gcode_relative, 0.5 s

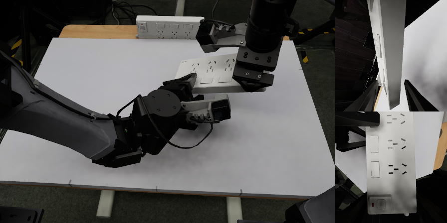R 295 -227 179, 19 -9 -98, 94 -28 20, 88. L 298 -115 110, 86 -48 -18, -36 -31 -88, 56. Camera -76 -89 552, 57 6 -82, 6 -100 -4

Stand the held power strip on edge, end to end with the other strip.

T1 G91 G1 X-0.2 Y0.4 Z-0.4 A0.1 B0.1 C0.0 S47.4
T2 G91 G1 X-0.4 Y0.1 Z-0.4 A0.1 B0.1 C0.1 S0.0
